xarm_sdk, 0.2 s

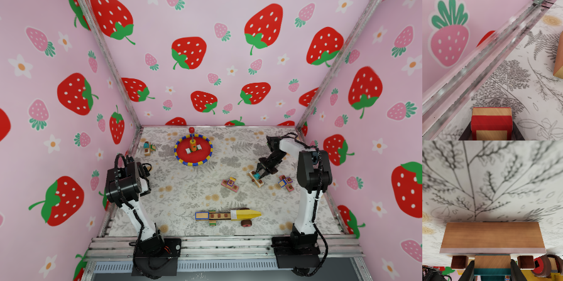R 334 -200 49, -27 46 -85, -87 -50 0, 30. L 393 499 16, 70 50 -50, 58 -81 0, 31. Camera -114 86 904, 63 -2 -78, -2 -100 2
right.set_servo_cartesian([334.4, -200.0, 48.8, 179.9, 32.2, -60.0])
right.set_gripper_position(277)
left.set_servo_cartesian([392.6, 499.0, 15.6, 179.8, -59.8, 35.9])
left.set_gripper_position(282)

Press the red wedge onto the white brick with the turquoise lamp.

right.set_servo_cartesian([328.6, -190.1, 73.5, 185.3, 33.2, -59.4])
right.set_gripper_position(0)
left.set_servo_cartesian([394.9, 497.5, 40.0, 180.1, -59.5, 35.5])
left.set_gripper_position(0)
